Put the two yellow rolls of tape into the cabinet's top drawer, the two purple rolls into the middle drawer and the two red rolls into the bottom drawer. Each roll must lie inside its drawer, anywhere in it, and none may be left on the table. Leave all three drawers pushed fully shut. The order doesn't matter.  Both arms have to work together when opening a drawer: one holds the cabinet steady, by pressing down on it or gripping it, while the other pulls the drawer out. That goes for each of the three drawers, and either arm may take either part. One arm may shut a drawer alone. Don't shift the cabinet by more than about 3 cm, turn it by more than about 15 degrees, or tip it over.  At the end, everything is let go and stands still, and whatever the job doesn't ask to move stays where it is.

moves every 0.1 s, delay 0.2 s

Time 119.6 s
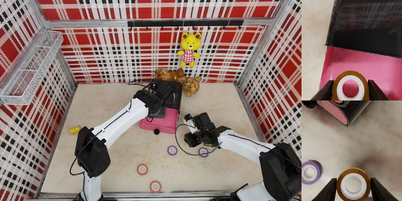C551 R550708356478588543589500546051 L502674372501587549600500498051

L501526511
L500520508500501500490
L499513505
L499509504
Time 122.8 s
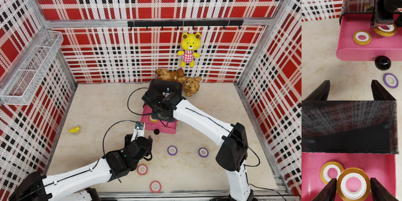C551 R515678370507586550598503481051 L489682345517551584598500480063

R503514500498501496514
R504514500497501496512
R504514499497501496509
R504514499497501496500
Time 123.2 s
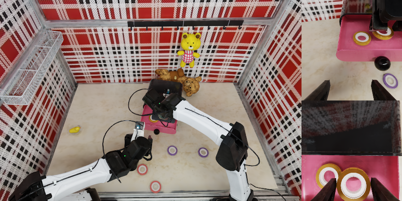C551 R516681371508587550598503480058 L489682345517551584598500480063

R504513499497500496500
R505510499498500496500
R504492496499498496500
R503474493500495496500
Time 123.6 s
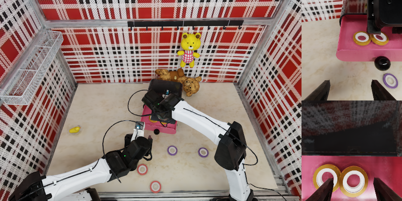C551 R516683371509587548598501480062 L489682345517551584598500480063

R499455511507485498500
R496443529514475499500
R498442549521465501500
R501436564527459505500
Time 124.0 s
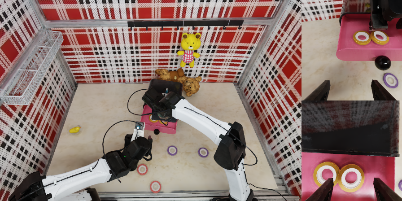C551 R516679371509587549599497487062 L489682345517551584598500480063

R504438571529453509460 L513495495506501498500
R501444573530449510460 L525490491512502496500
R502459573527449511460 L536493492512503496500
R504471571525449512476 L539497499510501497500
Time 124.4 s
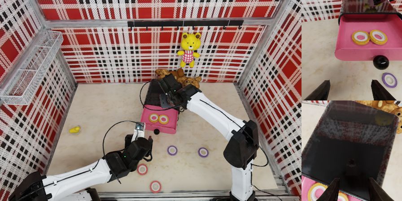C551 R523671391489578561598498520033 L491682344520549585597499478063

R501488557519461510491 L535502521505497499500
R497502544515472508500 L534502538501494499500
R489504521511482506500 L529494553501495497495
R481498508510488505500 L523491558502498496495
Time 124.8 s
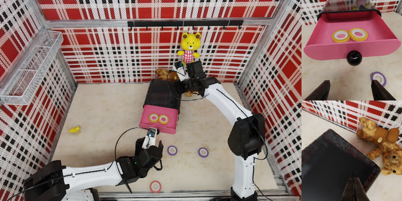C551 R535671414462567563586501551000 L503686343523545586596502473063

R484494502509492504500 L517493557502500497500
R487496502508494504500 L518494555502502498500
R489500499505495503500 L518494555
R490504496503496502500 L518494555501502498500
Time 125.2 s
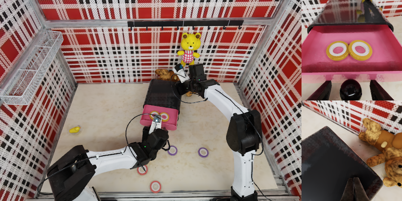C551 R534676418455563563582501558000 L507686361518545587598502479059

R492510493500496501500 L515495548501501498500
R493515491498496500500 L513495541
R494515490497497500500 L510497531501500499500
R495515490496497499500 L508497526
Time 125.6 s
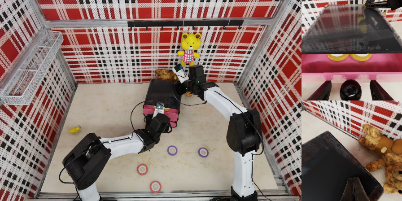C551 R533675420453558566581499559000 L511686377518545587598501479059

R495515489495497499500 L506497518
R495515489494497499500 L504498512
R495515489494497499500 L499498497502499498500
R495515488494497499500 L495497484503498497500
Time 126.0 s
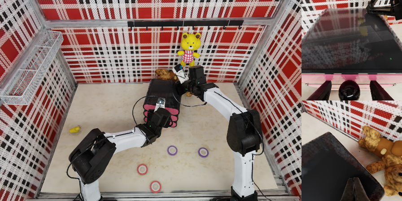C551 R532675420452557567581499559000 L512685382518545588598501480059

R495515489494497499500 L494506473504498497494
R495513490495497499500 L494508467505498496494
R496513490494497499500 L499513475505499496500
R496513490494498499500 L499519485504499496500
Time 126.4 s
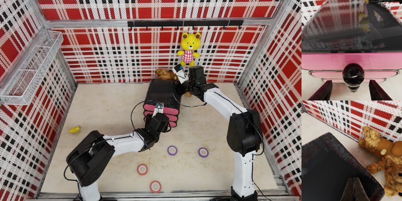C551 R532675420452556567581498559000 L510689378517546587598503479056

R496513491494498499500 L500510496503497496500
R497512492495499499500 L501503502503497496500
R498512492495499499500 L503500503502497497500
R498512492495499499500 L502501502501498498500
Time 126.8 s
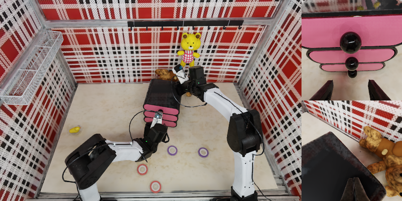C551 R532675420451556566580499560000 L509695370519544588597502478053

R498512494495499499500 L501504501
R498512495495499499500 L502504501
R499512495495499499500 L502504501
R499512495495499499500 L501502501
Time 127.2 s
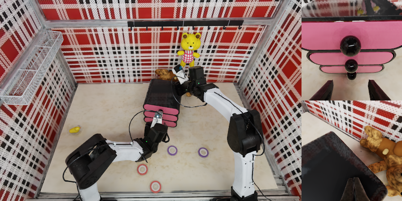C551 R532675419451557566580499560000 L509695370519543589598501479053

R499512495495499499500
R499512495495499499500 L501497501
R499512495495499499500 L501497501
R499512495495500498500 L501498501
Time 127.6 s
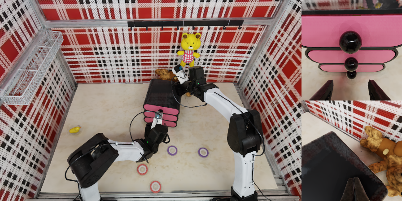C551 R531675419451557566580499561000 L509696370518543588598501480053

R499512495496500498500 L501498501
R499512495496500498500 L501498501
R499512495495500498500 L501498501
R499512495496500498500 L501498501
R499512495495500498500
R499512495495500498500
R499512495496500498500
R499512495496500498500
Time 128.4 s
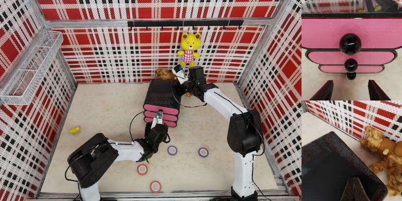C551 R531675419450557566579499561000 L509695371518542589598501480053

R499512495495500498500 L505505513501501500500
R499512495495500498500 L509511526501502499500
R499512495496500498500 L509513528
R499512495496500498500 L502513524500501501500
R499512495495500498500 L500507516
R499512495495500498500 L502503513
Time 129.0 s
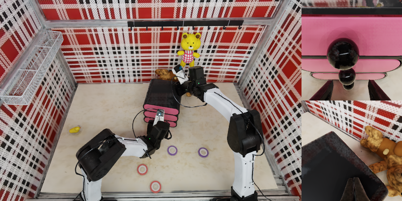C551 R531675419450557566579499561000 L512699377518542589598500480053

R499512495495500498500 L501503509
R499512495496500498500 L499503505
R499512495496500498500 L499503503
R500512495495500498500 L498503502
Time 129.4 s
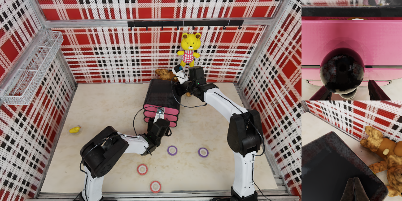C551 R531675419450557566579499561000 L512700380519541589598500480053

R500512495495500498500 L498503502
R499512495496500498500 L498503502
R500512496496500498500 L498503502499500501462
R500512495495500498500 L499503501499500501462
R499512495495500498500 L500502500499500500480
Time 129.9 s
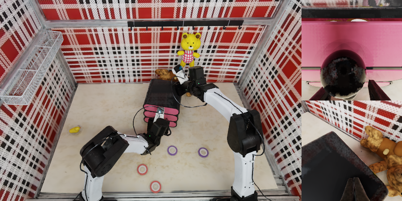C551 R531675419450557566579499561000 L512700381519541589598500479044

R500512496496500499500 L501502499499501500488
R500512496496500499500 L500502500499501500487
R500512496495500498500 L501502500499501500487
R499512496495500498500 L495501486499499500490
R500512496495500499500 L490500472500498499490
R500512496496500499500 L484501454
R500512496496500498500 L480501441499497500490
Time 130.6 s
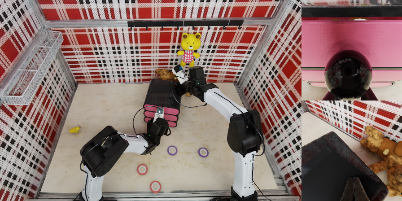C551 R531675419450557566579499561000 L512700381518541589598500480028

R500512496496500498500 L481501439499497500490
R500512496496500498500 L482501441499497500490
R500512496496500498500 L487501452499498500490
R500512496496500498500 L492500463499500500490
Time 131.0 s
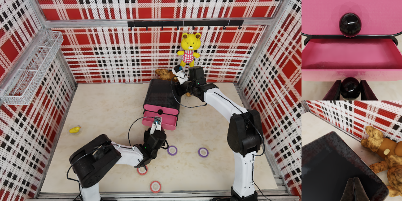C551 R531675419450557565579499561000 L508700364519541589598500479028

R500512497496500498500 L495500478499500500525
R500512497496500498500 L496500486499500500525
R500512497496500498500 L496500490499500500518
R501512497496500498500 L494499492
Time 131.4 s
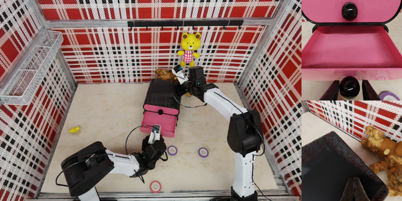C551 R531675419450557565579499561000 L507700355519541589598500479043

R501512497496500498500 L494498493
R500512497496500499500 L494498493
R501501494494500498500 L493496484498500501500
R502489492492500497500 L493496475496502502500
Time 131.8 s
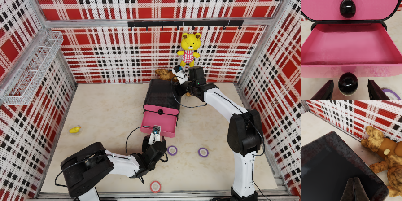C551 R531675419450557565579499561000 L507700354520542588598501478052

R502477493493501498500 L502504466493509503500
R503465499497501499500 L510513462491514503500
R505455505503502500500 L530529467489521506524
R506444510509502502500 L547537473487527507524
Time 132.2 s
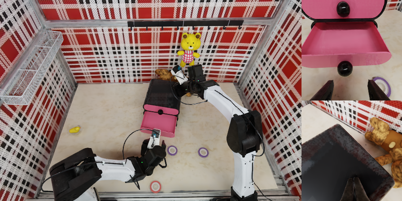C551 R531676414451565559578503562000 L507698347524544586596499474052

R515445499512503502500 L547534486490523506513
R524446489515503501500 L543525495493518505500
R536455472514504500500 L530510499497511502500
R545464460513505499500 L520501501500507500500
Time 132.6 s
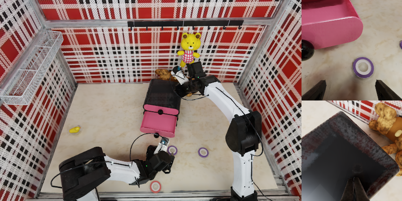C551 R533676408454574549578507562000 L517709338538558572588500453076

R548475461513508498540 L511499501501504499500
R547478467515509498540 L508500501501503500500
R541480474518511499540 L507500501
R536484478521513500537 L506500502
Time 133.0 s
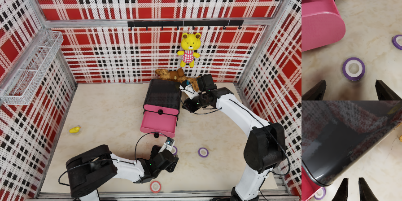C551 R545682383460583540580510560027 L522710338542559568585500448076

R532490481522515500529 L506499502
R528494483522516500511 L505498502
R526496486522517501500 L503498502
R524499486521517501500 L502499501
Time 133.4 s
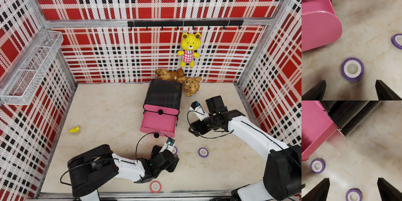C551 R557695360469588536584508553075 L523711338543559568584500446076

R521501486520517502500
R519502487520516502500
R514495498520514503500
R508489508521511503500
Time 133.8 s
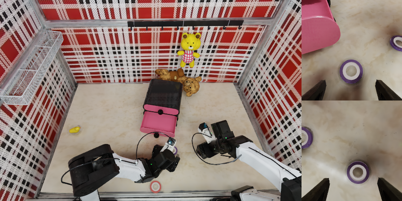C551 R567710338479591535590504543075 L523710338544559568584500446076

R501476526522508504500
R497470536522507505500
R495465543522506506500
R494465543522505506500
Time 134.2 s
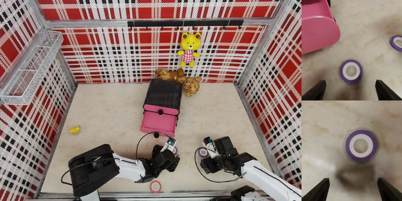C551 R571717326483592535592503538075 L523710338544559568584500446076

R494465543522505506500
R494465543522505505500
R494466540521504505500
R493470536518503505500
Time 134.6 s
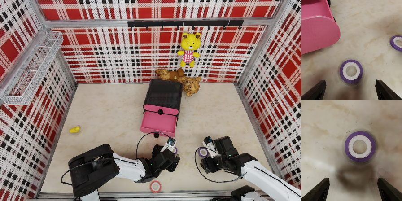C551 R571716328483591537593502537075 L523710338544559568584500446076

R493475530515502504500
R495483522511501503500
R496490514507501502500
R497494508504500502500
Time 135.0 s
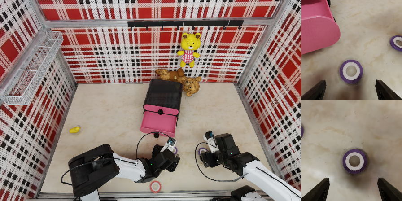C551 R570711334482586548594500535075 L523710338544559568584500446076

R498496504
R499498502
hold
hold
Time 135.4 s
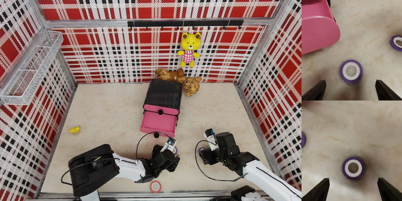C551 R569709337481583552594500534075 L523710338544559568584500446076

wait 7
L506509507500501499500
L513518514501501498500
R497511507502500500500 L514523516
R494520516504500501500 L512520517501501498500
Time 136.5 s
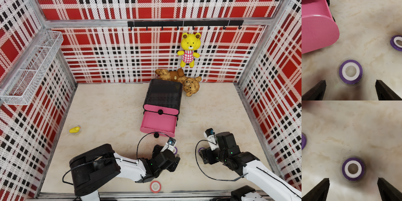C551 R569709338481583553594500534075 L524712339544559568584500445076

R495528515504500501500 L509510515502500497500
R497531510502500500500 L508504513502500497500
R498523505 L501509506500501500500
R498515506503500501500 L495515501498501503500
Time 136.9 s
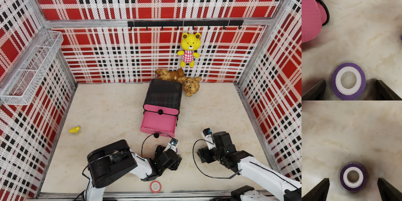C551 R568715340481584552594500534075 L527720342543560567584501446076

R500513499501500500500 L493515499498501503500
R502515493498500499500 L492514499497501504500
R504515489496500498500 L491514498497501504500
R504517487496500498500 L491514498497501504500
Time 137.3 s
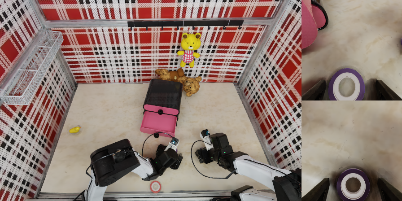C551 R568719342481583553594500534075 L529720344544558569584500446076

R504514488496500498500 L490515498497500504500
R504512489497500499500 L491514498497500504500
R502506495499500499461 L493509499497500503461
R501502498501500500461 L495504499498500502461
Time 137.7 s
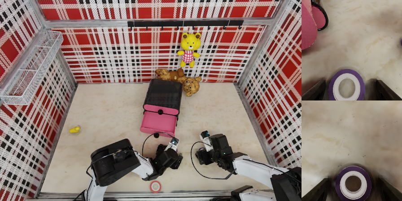C551 R568721341482584551594500534075 L529720344545557569584500445076

R501502497500500500480 L496504497498501502479
R501502497500500500485 L497504496498501502486
R501502497500500500485 L497504496498501502486
R501502497500500500485 L497504496498501502486
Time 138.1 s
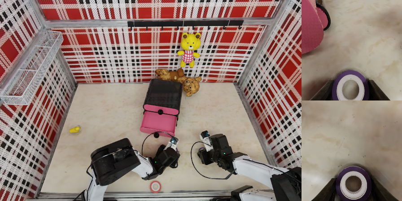C551 R568721341481584551594500534051 L528720345544557569584500446051

R501490499499500499490 L487493487496500505490
R500478500497500498490 L477482479494499507490
R497466509500500499490 L466459475492497510490
R494460517503500500490 L463437478493495508490
R498477509 L468418488494494505490
R501493500 L469413497494492504490
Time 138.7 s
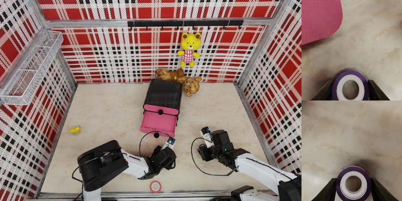C551 R567715343481583552594500534051 L522718341539565565584504446051

R502503494496500498490 L472421509493490504490
R501502496 L470432515491489504490
R501501498 L471458528490488504490
L474477538489487503490
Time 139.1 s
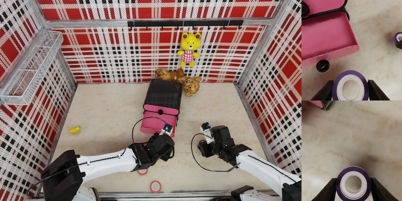C551 R566709346481582553594500534051 L516691340535568564587502450051

R500498502 L477503553488485503490
R500498502 L480521563487484503490
R500499502 L484520557491486502490
L488509548495488499490
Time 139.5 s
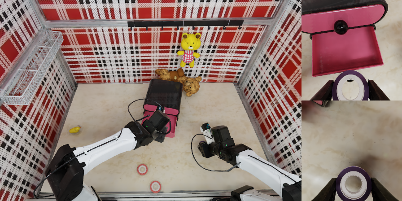C551 R567709345481583552594500534051 L506684356520579558594501467051

L497492528501493497490
L504483516504496496490
L506482507505499496490
L507483506505499496490
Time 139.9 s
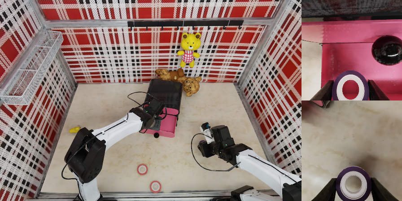C551 R567709345481583552594500534051 L499693370509586551598502478051

L507484506505499496490
L507483506505499497490
L505484506505499497490
L504487505505499498490
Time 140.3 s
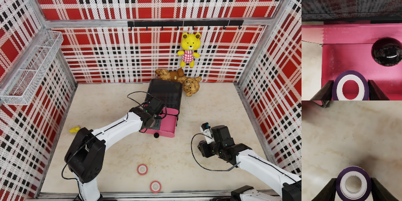C551 R567709345481584552594500534051 L500692370510585551598502479051

L502492502503499499490
L502492502503500499490
L501493502503500499490
L500493502
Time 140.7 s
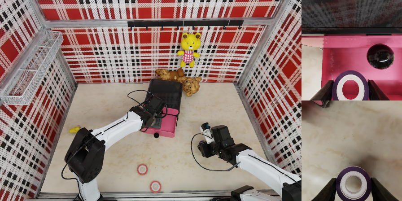C551 R567709345481584552594500534052 L501690371511584553598501479051

L500494502
L500496501
hold
hold
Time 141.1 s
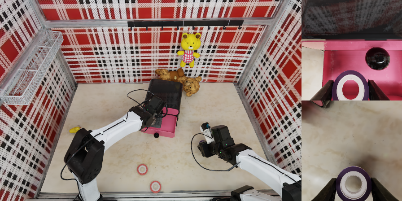C551 R567709345481583552594500534052 L501689372511583555598500480051

L499502499
L499502499
L499502499
L500502499
L499501499
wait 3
L502511504
L504520509501500499490
L503526509
L502531509499500501490
L501530507497500502490
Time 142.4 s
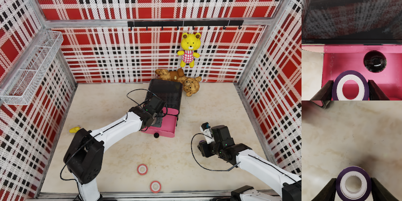C551 R567709345481583552594500534052 L502689373513581557598499480051

L500528506497500502490
L498523504497500502490
L498520503497500502490
L498518503497500502514
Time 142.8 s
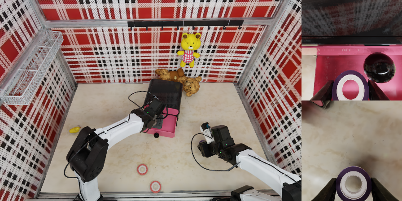C551 R567709345481583552594500534052 L503693374513581557598499479051

L497518502497500502513
L497518502496499502510
L497519501496499502500
L497516501496499502500
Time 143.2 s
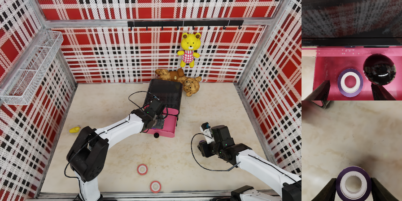C551 R567709345481583552594500534052 L503693374513581557598499479063

L498509500
L497487495502500499500
L495469491505499499500
R497490504500513500490 L488452479516500495500
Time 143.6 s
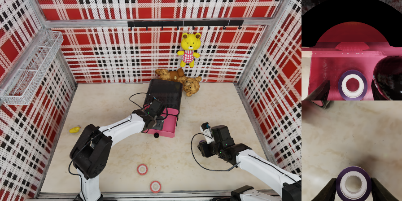C551 R567709345481583552594500534052 L502698375511583555598501479063

R494480509500525499490 L482436471528500492500
R479460517502534499490 L482446463534505489500
R471446524504540499490 L490458467536510487500
R464442525505540499490 L494487469531515488500
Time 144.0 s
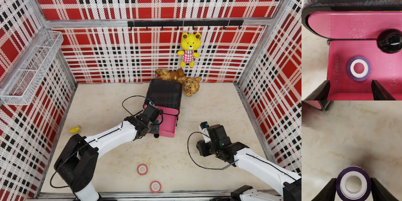C551 R563706346487584553597499526052 L496690366514576564598500479063

R465446522505539498490 L498506469527520490500
R465466519502532498490 L500515474519518492500
R463482518499525497490 L502515479512516494500
R458502520496517497490 L508496493510510493500
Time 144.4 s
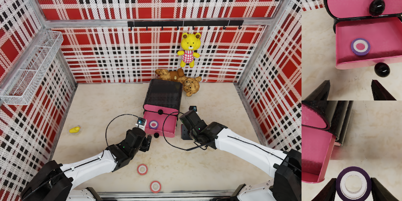C551 R546689355499581559600501500052 L489694353526560576595501468063

R449513523495512498490 L511483501509507493500
R456521522496508498490 L511477506509504493500
R466525520498506499490 L508480505507502494500
R486523513499504498490 L505484504505501496500
